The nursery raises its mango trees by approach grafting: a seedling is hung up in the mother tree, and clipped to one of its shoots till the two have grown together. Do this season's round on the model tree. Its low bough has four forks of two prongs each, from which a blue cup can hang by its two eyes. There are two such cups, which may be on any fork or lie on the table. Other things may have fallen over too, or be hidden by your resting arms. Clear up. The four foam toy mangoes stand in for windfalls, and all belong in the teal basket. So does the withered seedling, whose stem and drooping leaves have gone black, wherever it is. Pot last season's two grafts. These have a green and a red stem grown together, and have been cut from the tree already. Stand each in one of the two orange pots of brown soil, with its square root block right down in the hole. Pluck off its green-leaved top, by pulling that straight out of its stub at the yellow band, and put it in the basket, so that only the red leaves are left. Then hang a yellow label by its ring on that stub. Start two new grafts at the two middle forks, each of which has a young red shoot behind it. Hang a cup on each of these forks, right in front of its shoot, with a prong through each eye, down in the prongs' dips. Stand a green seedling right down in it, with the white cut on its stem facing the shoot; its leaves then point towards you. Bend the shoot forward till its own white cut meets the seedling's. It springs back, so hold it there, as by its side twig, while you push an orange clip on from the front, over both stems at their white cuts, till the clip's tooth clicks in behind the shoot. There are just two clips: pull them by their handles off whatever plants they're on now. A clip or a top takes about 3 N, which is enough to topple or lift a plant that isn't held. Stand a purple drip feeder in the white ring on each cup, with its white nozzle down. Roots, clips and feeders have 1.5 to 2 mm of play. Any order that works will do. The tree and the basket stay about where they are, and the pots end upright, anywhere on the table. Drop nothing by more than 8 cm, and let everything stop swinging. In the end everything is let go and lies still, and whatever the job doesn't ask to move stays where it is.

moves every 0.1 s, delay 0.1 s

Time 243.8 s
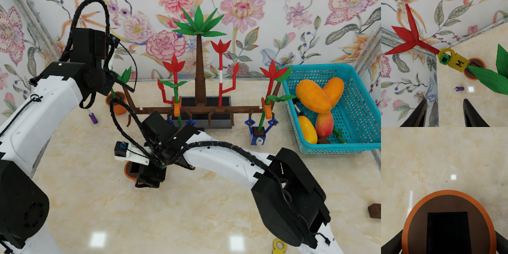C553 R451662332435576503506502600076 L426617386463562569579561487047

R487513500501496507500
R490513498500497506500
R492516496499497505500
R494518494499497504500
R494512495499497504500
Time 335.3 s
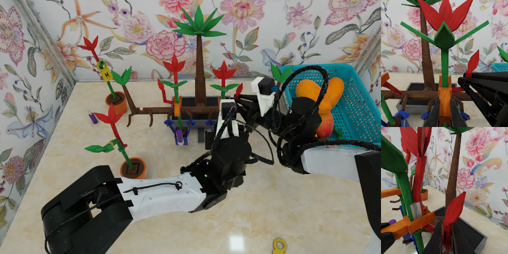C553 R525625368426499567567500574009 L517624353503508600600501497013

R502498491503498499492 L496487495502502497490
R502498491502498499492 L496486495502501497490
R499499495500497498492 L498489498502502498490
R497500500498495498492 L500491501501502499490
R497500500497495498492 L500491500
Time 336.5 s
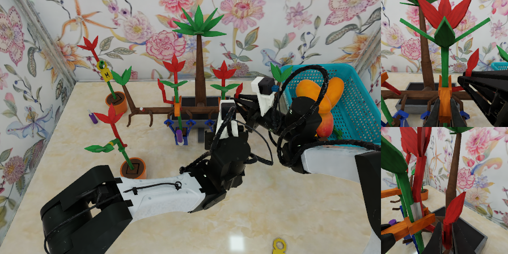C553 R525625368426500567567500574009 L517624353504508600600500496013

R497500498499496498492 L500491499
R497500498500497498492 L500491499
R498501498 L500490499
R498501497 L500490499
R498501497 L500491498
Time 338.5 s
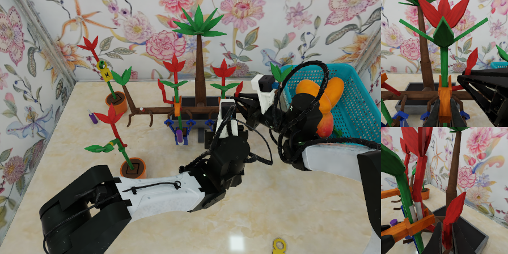C553 R525625369424501566566502576009 L517623354505508600600501495013

L500493499
L500493499
L500494499
L500494499
L500493499
L500494499
L500494499
L500494499
L500493499
L500494499
R499502499500500501492 L498492499502499498490
R499504499500501502492 L497490499503498497490
R499504499500501502522 L497490499503498497490
R500504499500501502522 L498491499503499497490
R501504500498501503518 L498491499502499497490
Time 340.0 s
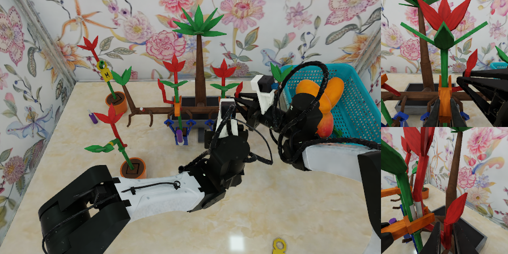C553 R525624369425501566566495575029 L517623354505508600600500495013

R500506500494501505500 L498491499502499497490
R500507500492501506500 L498492499502499497490
R500507500491501507500 L498492499502499497490
R500507500490501507500 L499492499502499497490
R510501489492499508500 L499502500500499499490
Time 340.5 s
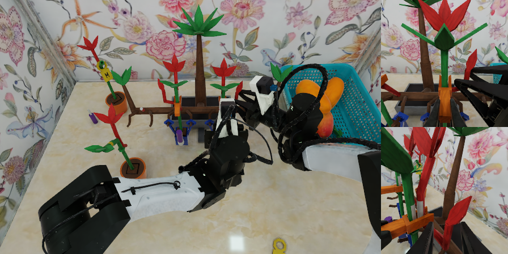C553 R525624369425500566566491575030 L517623354505508600600500495013

R519495479493497508500 L500512500498499501490
R524496475493497508500 L500512500
R526496479493499508500 L500511500
R514500485492498508500 L500510500
R504506490490497508500 L500509500
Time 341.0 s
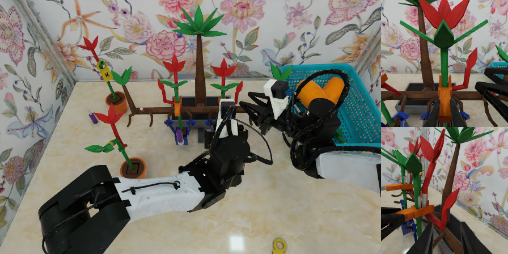C553 R533622363426499567567489574030 L517623354505509600600501495013

R499507493490497508500 L500509500
R498506495490498508500 L500509500
R498510497489499507500 L500509500499499501517
R497514499487499507500 L500509500499499501517
R498514500487499507500 L500509500499499501515
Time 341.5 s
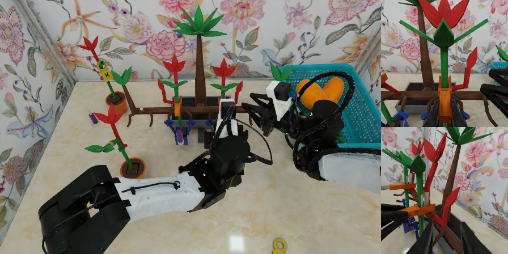C553 R533622362425498566566489574030 L517624354505509600600501495021

R498514500487499507500 L500509500
R499514500487499507500 L496503490501498499500
R499514499487499507500 L493497479502497497500
R499514500487499507500 L492498471502497497500
R498514499487499507500 L494494465502498497500
R498514499487499507500 L497488468502499496500
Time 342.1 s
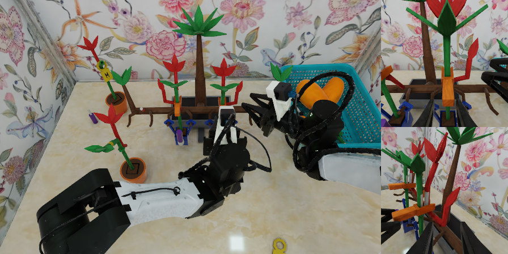C553 R533622362425498566566489574030 L516626347504509599600503496029

R499514499487499507500 L496489474502499496500
R499514500487499507500 L494492484502498496500
R499514500487499507500 L493497491501498498500
R498514499487499507500 L493498495501498498500
R499513499487499507500 L494497496501498498500
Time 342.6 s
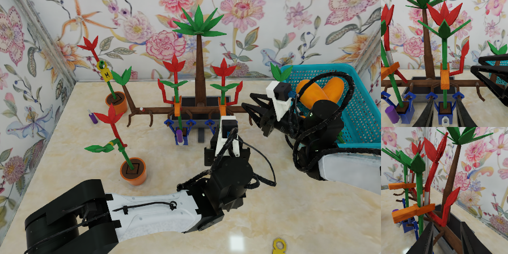C553 R533622362425498566566488574030 L517624342505508600600501495029

R499514499487499507500 L496498498500499499500
R499513500487499507500 L499499500500499500500
R498513499487499507500
R498513499487499507500
R499513499487499508500
R499512500487499508500
R499512499487499508500
R498512499487499508500 L499498500
R499512499487499508500
R499512499487499508500
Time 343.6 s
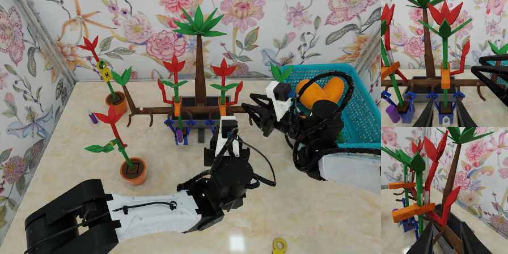C553 R533622362425499566566488574030 L517624342504508600600501495029

R499512500487499508500
R499512499487499507500
R499512499488499507500
R498512499487499508500
R498512499488499508500
R499512499488499508500
R500509500491499506500
R500503500497500502500
R500500500500500500500
hold
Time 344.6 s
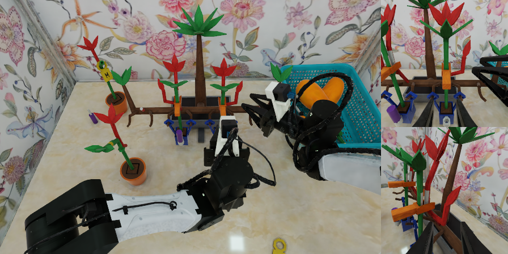C553 R533622362425499566566485574030 L516624342504508600600501496029

R499500500495500504500
R499500499493499506500
R499500499491499507500
R499500500491499507500
R498500499491499508500
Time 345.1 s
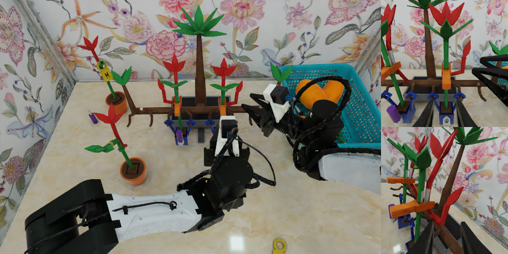C553 R533622362425499566565478573030 L516624342504508600600501496029

R499500499491499508500 L499504498498506508500
R499500500491499508500 L499509495495512517500
R499500500491499508500 L491513489493518525500
R499500499491499508500 L485517484492522530500
R492503486487495508500 L477521482492525533500
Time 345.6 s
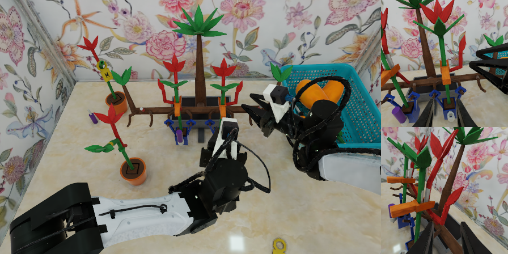C553 R533622362425499566565478573030 L514625338514514598597516484029

R486506473483490509500 L474524480492527534500
R478496459490486504500 L472528476493530535500
R470489449498483500500 L472529473493533535500
R455480450506480497500 L470532469494535534500
R445477453511479495500 L468534465495537533500
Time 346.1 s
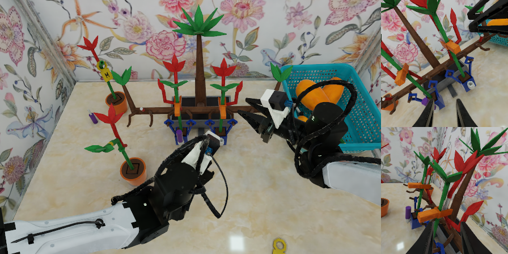C553 R525615350417497556554469578030 L498630331535528589576548456029

R435493461509478493500 L466539458497541532500
R431505467507479492500 L464543452497544531500
R430510472506482493500 L461546445497546528500
R430517477504484492500 L459547440497547525500
R429520478504486492500 L454536448495541518500
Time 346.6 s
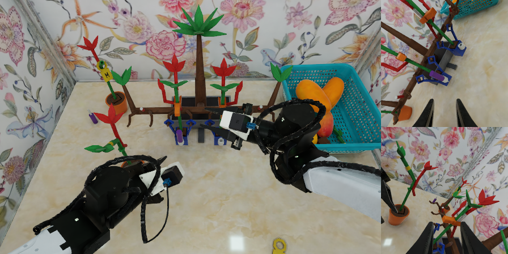C553 R500608337405496532528444578030 L477638320553540575539566436029

R429518478505487493500 L451526457493535511500
R430516478504488494500 L454520471484526498500
R431517479503489495500 L461515480477520487500
R439517483500492496500 L477509487474517476500
R447517486497494496500 L486505491475514469500
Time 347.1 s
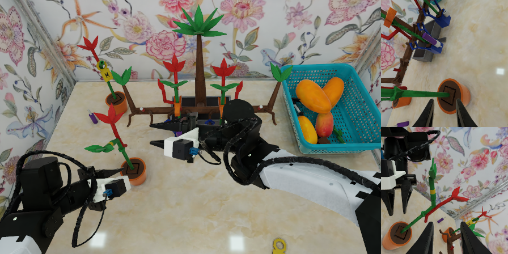C553 R468608326400499509507423564030 L445645318561556556523555420029

R461517492493496497500 L495500494478511465500
R470516496491498497500 L497494499481507463500
R482518500488499497500 L498492506483504463500
R489519502486500497500 L498493510483502463500
R493519503485500497500 L500494511485501468500
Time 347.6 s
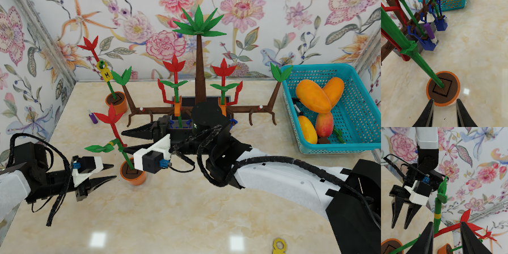C553 R458607323400499504503418558030 L439647323581545537532519407029

R493518503485500497500 L502495510487500472500
R495518502484500497500 L506494505490500477500
R497519502484500497500 L508494502491500481500
R497518502484500497500 L508494499493500485500
R497518502484500497500 L506493498495499487500
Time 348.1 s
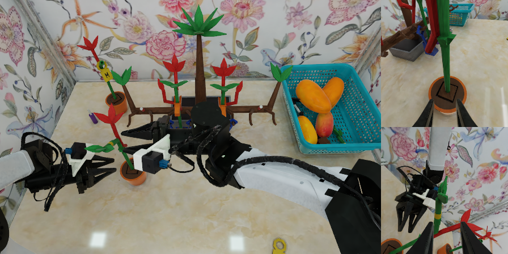C553 R458608323400499504503418558030 L439648327588534532533503406029

R497519501484500497500 L506494496495499489500
R497519502484500497500 L506495496495499490500
R497519502484500497500 L504497496497499492500
R497518502484500497500 L503498497498499494500
R497519501484500497500 L503498497499500494500
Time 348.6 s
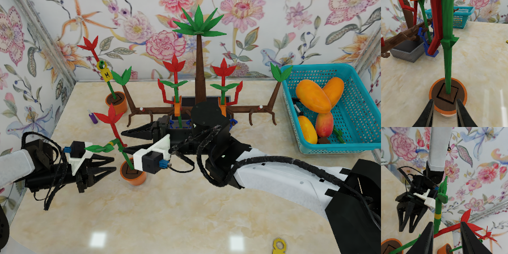C553 R458608323400499504503418558030 L439648328589533532534503406029

R497519501484500497500 L503498497498500494500
R497519502484500497500 L503498496498500494500
R497519502484500497500 L503498496497499494500
R497518502484500497500 L503498496497499493500
R497518501484500497500 L503498496497499493500
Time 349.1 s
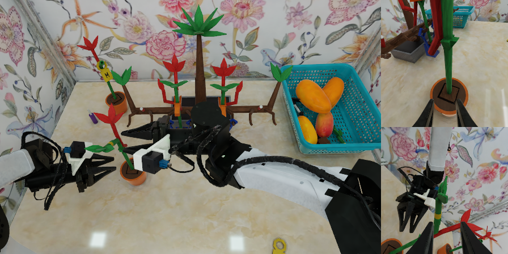C553 R458608323400499504503418558030 L439648328588533533533504406029

R497519502484500497500 L503498496497499493500
R497518502484500497500 L504499496497499493500
R497519502484500497500 L504499496497499493500
R497519501484500497500 L504498495497499493500
R497519501484500497500 L504498495496500493500
R497519502484500497500 L504498494496500493500
R497518502484500497500 L504498494496499493500
R497518501484500497500 L504499495496499493500
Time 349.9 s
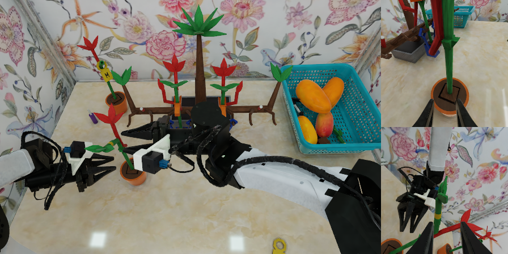C553 R458608323400499504503418558030 L438648328588533533533505406029

R497519501484500497500 L504499495496499493500
R498514501488500498500 L504499495496499493500
R499505501496500499500 L504499495496499493500
R500500500500500500500 L504499494496500493500
L504499494497500493500
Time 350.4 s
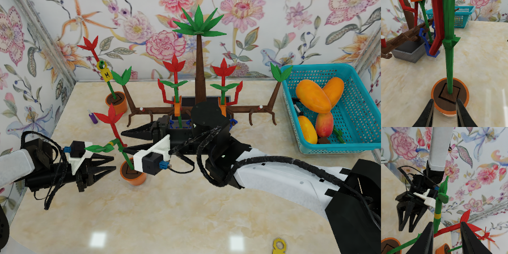C553 R458607323400499504503415553030 L438648328588533533533504406029

R499501499493500500500 L504499494496500493500
R499501499490499500500 L504499495496499493500
R499501499488499500500 L504499495496499493500
R500501500488500500500 L504499495496499493500
R499501499488499500500 L504499495496499493500
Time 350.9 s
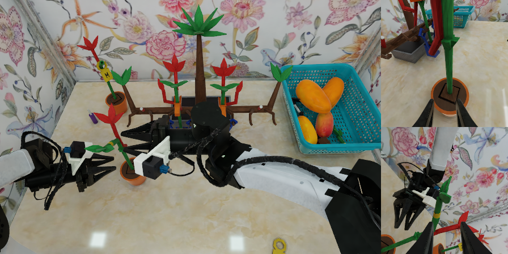C553 R458607323400499504503413548030 L438648328588533533533505406029

R499501499487499500500 L504499495496499493500
R499501499487499500500 L504499495496499493500
R499501499487499500500 L504499494496499493500
R499501499487499500500 L504499494496500493500
R499501499487499500500 L504499494496500493500
R499501499487499500500 L504499494496500493500
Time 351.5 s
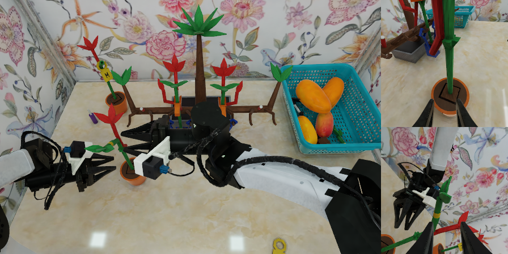C553 R458607323400499504503412548030 L438648328588533533533505406029

R499501499487499500500 L504499495496499493500
R499501500488500500500 L504499495496499493500
R499501500490500500500 L504499495496499493500
R500501500491500500500 L504499495496499493500
R500501500491500500500 L504499495496499493500
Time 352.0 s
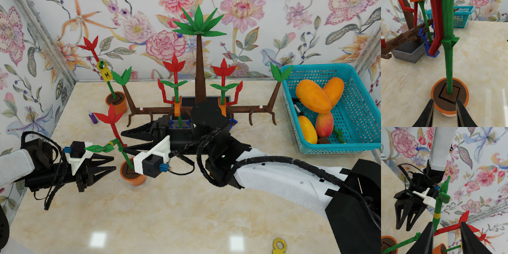C553 R458607323400499504503414551030 L438648328588533533533505406029

R489511503483501498500 L511498501496498490500
R477520506474503496500 L518497507496497487500
R469520505477503497500 L526501506496498489500
R465524503481502496500 L528501505497499492500
R470523502485502496500 L525501502497501494500
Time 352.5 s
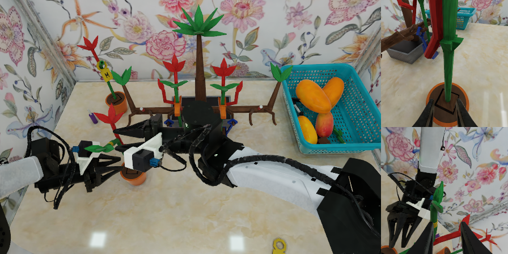C553 R452607323400498505504420559030 L445650329589531533535500406029

R475518502488501497500 L523503498497502494500
R483515503489501498500 L514503496497501495500
R489516503489501498500 L508503495497500496500
R493518504489501497500 L503501496498500497500
R494518503489501497500 L502501495498500497500
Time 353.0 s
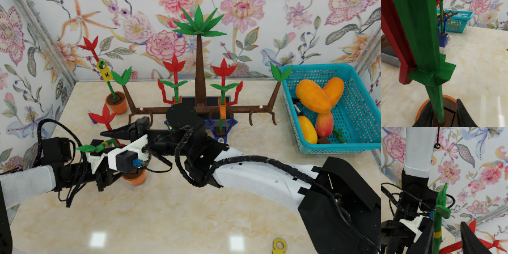C553 R447608323400498505504420560030 L450650330590529532534498406029

R496517502489501497500 L501500496499501497500
R498517502489500497500 L500499499500501498500
R498518502489500497500 L500499498
R498517502489500497500 L501499498
R498518502489500497500 L501500497
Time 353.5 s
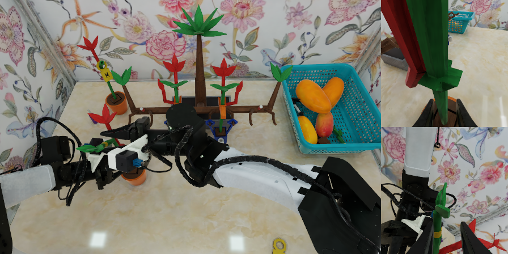C553 R447608323400498505505421561030 L450649331590529532534499406029

R498518501489500497500 L501501496
R498518501489500497500 L501501496
R498517502490500497500 L501501496
R498517502490500497500 L501501496
R498518502490500497500 L501501496
R498518501490500497500 L502501496
R497518501490500497500 L502501496
R498518501490500497500 L501501496
R498518502490500497500 L501501496
R498518502490500497500 L501501496
R498520503486501497500 L501501497
R498522503483501496500 L500501498499501499500
R497527502482501496500 L500501498
R496531500482500495500 L501501497
R496531500484500495500 L501503496
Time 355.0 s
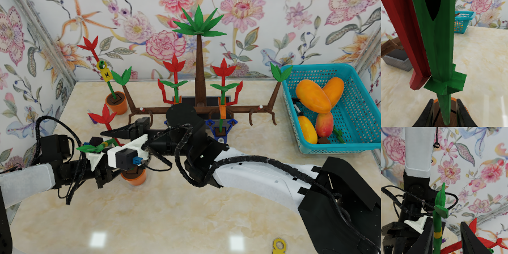C553 R447608323400499505505424565030 L450649331590530533534501406029

R496530501486501495500 L501503495498501498500
R496530501487501495500 L501503495498501497500
R496530501488501495500 L501503495498501497500
R497523501490500496500 L502503495498501497500
R498515501492500497500 L502502495498501497500
R498515501492500497500 L502503495498501497500
R498516501492500497500 L501503495498501497500
R498516501492500497500 L502503495498501497500
R498515501492500498500 L502503495498501497500
R498515501491500498500 L502503495498501497500
R498515501491500497500 L501503495498501497500
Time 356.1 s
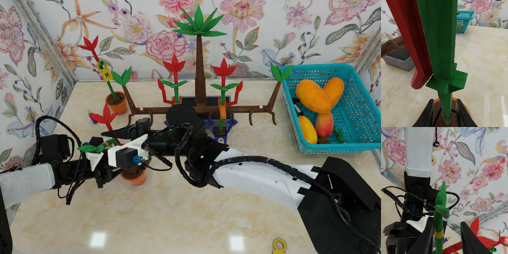C553 R447608323400499506504425566030 L450649332590530533534501406029

R498515501492500498500 L501503495498501497500
R498516501491500497500 L502503494498501497500
R498515501491500498500 L502503494497501497500
R498516501491500498500 L502503494497501497500
R498515501491500498500 L502503494498501497500
R498515501491500497500 L503503495498501497500
R498515501491500498500 L503503495498501497500
R497526500489499496500 L502503495497501497500
R496537499487498494500 L501504495497500498500
R496541499486498493500 L501504495497501498500
R496544500486498493500 L502504495497501498500
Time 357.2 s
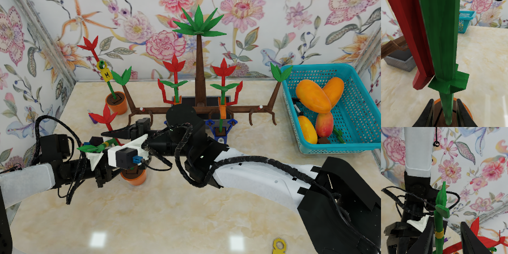C553 R447609323400500505504425566030 L450649332590530533534502406029

R496540500486498493500 L502504495497501498500
R497533499487499494500 L502503495498501498500
R498528499488499495500 L501503495498500498500
R498527500488499495500 L501503495498500498500
R499513500491500498500 L501504495497501498500
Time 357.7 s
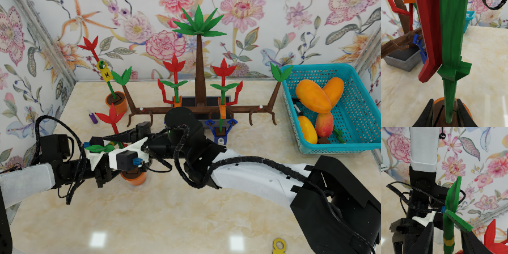C553 R446613323400502505502426568030 L450649332590530533534502406029

R500499501494500500500 L502504495497501498500
R500500501494500500500 L502504495497501498500
R500500501494500500500 L502503495498501498500
R500501500494500500500 L501503496498500498500
R500501500494500500500 L501503496498500498500
R500501500494500500500 L501504495498501498500
R500501500494500500500 L501504495497501498500
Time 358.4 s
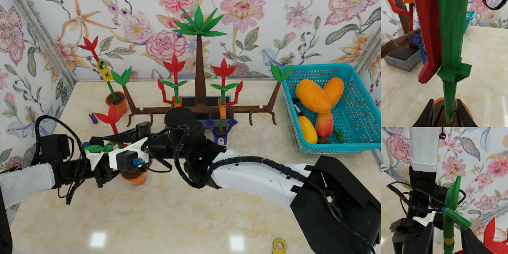C553 R446613323400502505502426568030 L450649332590530533534502406029

R500500500494500500500 L502504495497501498500
R500501500494500500500 L502503495498501498500
R500501500495500500500 L501503496498501498500
R500501500495500500500 L501503496498500498500
R500500500496500500500 L501503496498501498500
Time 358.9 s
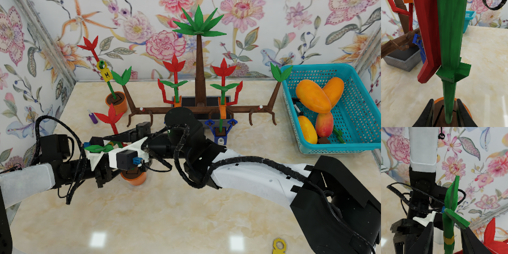C553 R446613323400502505502428569030 L450649332590530533534502406029

R500500500496500500500 L502503495498501498500
R500501500496500500500 L502504495497501498500
R500501500496500500470 L502503496498501498470
R500500500496500500470 L501503496498500498470
R500501500496500500488 L501503496498500498488
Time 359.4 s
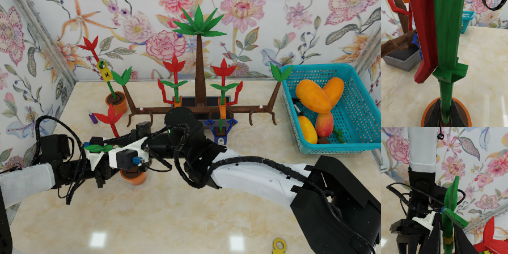C553 R446612323400501505502428569012 L450649331590530533534501406010

R500502500496500499490 L501503496498500498492
R500502500496500499490 L501504495498500498492
R500502500496500499490 L501504495497500498492
R498491492500497503490 L501510494494499499492
R497479485504495506490 L500516493491498500492
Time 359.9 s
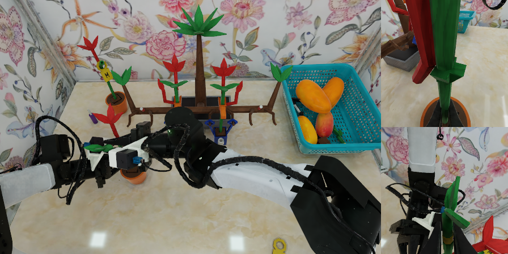C553 R446612323400501505503428569011 L450649332590530533534502406009

R497474483505494507490 L499518493489497500492
R497470480505493508490 L499520492486497500492
R497466477506493508490 L499522492486496501492
R496463474506492509490 L499523491485496501492
R497471474504494506490 L499523491485496500492
R498483475500496502490 L499522491486497500492
R499487478 L500522490487497501492
R500491483 L500522490487497501492
R502494485498500498490 L500522490487497501492
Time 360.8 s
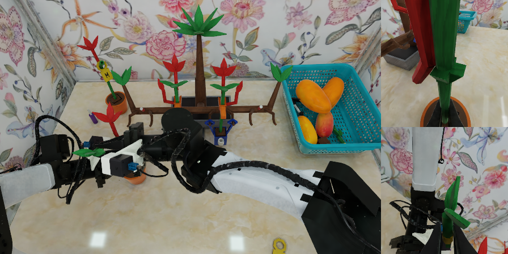C553 R445604316400497499502425567011 L449649332589530533535499406009

R501496484497500498490 L499522490488497501492
R501495483497500498490 L501513491494500499492
R501493483 L503503491500502498492
R501495486 L503499494502503498492
R502497489498501499490 L503495497504503498492
